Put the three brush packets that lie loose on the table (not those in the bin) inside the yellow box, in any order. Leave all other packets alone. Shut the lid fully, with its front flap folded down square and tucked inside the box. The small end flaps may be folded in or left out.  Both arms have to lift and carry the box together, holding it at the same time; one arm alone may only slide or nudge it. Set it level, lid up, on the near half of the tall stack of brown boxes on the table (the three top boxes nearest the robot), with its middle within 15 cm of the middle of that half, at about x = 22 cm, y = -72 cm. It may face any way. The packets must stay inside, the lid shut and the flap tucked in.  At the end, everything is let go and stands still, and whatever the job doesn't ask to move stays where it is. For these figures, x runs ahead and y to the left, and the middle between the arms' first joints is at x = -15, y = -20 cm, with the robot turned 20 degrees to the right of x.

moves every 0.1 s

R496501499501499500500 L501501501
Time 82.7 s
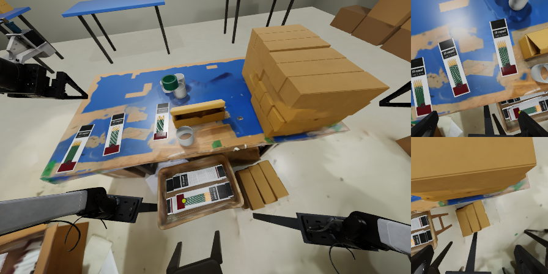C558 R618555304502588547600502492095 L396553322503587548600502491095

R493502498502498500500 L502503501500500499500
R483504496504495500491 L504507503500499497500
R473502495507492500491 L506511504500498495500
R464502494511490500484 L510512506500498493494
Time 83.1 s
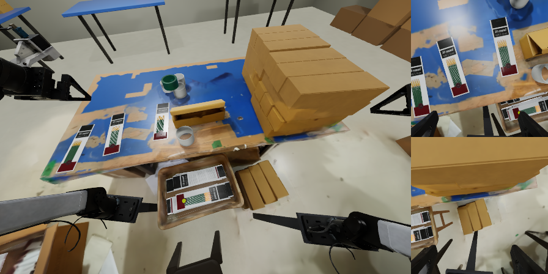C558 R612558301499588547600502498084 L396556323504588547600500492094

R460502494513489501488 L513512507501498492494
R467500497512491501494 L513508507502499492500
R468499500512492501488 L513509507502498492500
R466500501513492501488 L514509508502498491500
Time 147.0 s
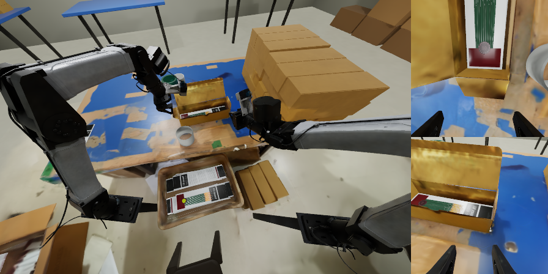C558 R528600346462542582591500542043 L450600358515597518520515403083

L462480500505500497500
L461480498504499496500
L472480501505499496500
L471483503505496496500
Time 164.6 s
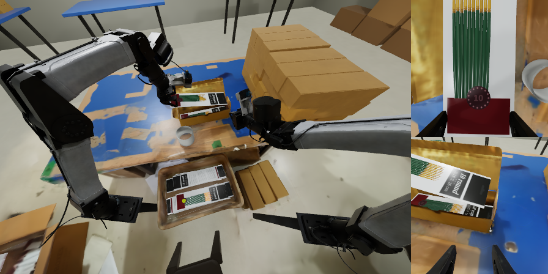C558 R528600346462542582591500542043 L460592360520595522518519403074

L494505505501500505490
L493504505501499505490
L493504505501499504490
L493505505501499504490
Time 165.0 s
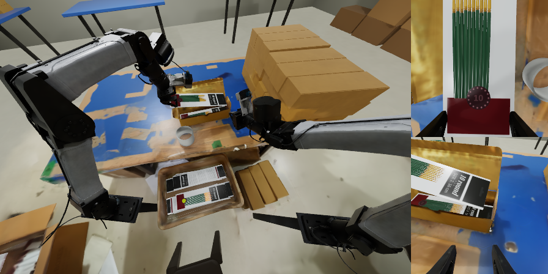C558 R528600346462542582591500542043 L460592360518596522517519403074

L495504504501499503490
L496503503
L497501503
L498501502
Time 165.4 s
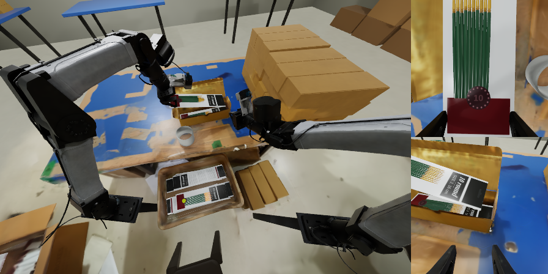C558 R528600346462542582591500542043 L459593361515596523517520404074

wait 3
L503506501
L505512503500500498490
L507521504499499497490
L508529504498498496490
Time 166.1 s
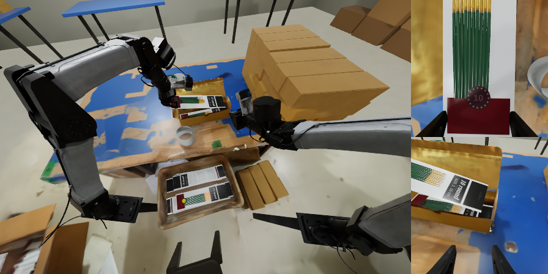C558 R528600346462542582591500542043 L459596361515596523517520404074

L510533503496499496490
L511534502496498496490
L513531502496498495490
L514527502496498495490
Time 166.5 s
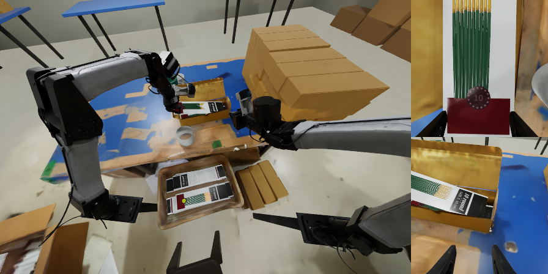C558 R528600346462542582591500542043 L460607362515597519518516403074

L515520504497498495490
L516516505498498495490
L515509503499499496506
L514503503500499496500
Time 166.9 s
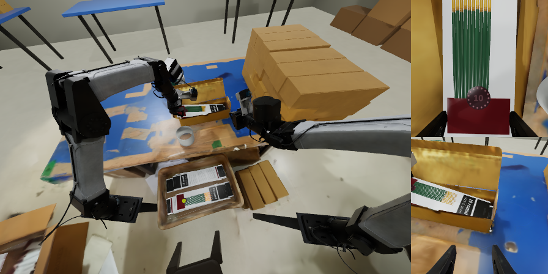C558 R528600346462542582591500542043 L462613363517597516519513403074

L511500501500499497514
L509499501500499497505
L505499499499500498506
L502500497498500500500
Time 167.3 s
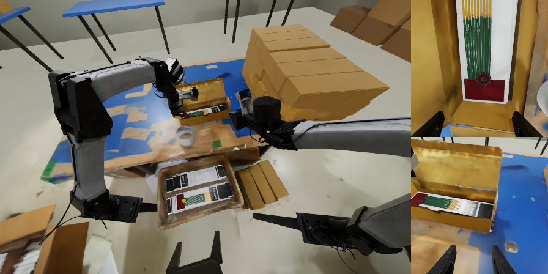C558 R528600346462542582591500542043 L463613364517597517519513403082

L501490495499499500500
L501480495501499499500
L502469494503499498500
L504457495505500497500
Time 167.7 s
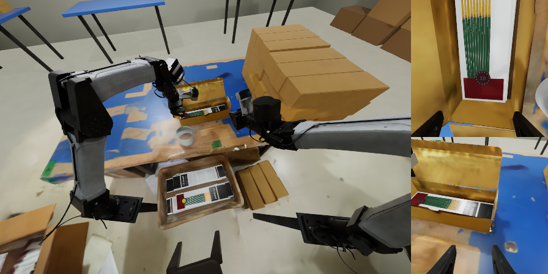C558 R528600346462542582591500542043 L463612363517597516519513403083

L507448501508501490500
L510442507511502483500
L510445508511504476500
L510451508511505472500
